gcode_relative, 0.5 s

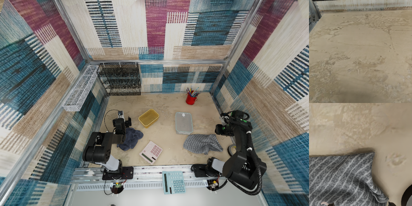R 222 -412 139, 27 -7 -96, -17 -98 2, 48. L 386 322 86, 89 17 -41, 13 -98 -11, 95. Camera -113 56 901, 63 -1 -78, -2 -100 -1

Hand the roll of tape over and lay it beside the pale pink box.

T1 G91 G1 X-56.2 Y-38.9 Z-6.9 A-0.6 B-2.7 C-8.8 S48.1
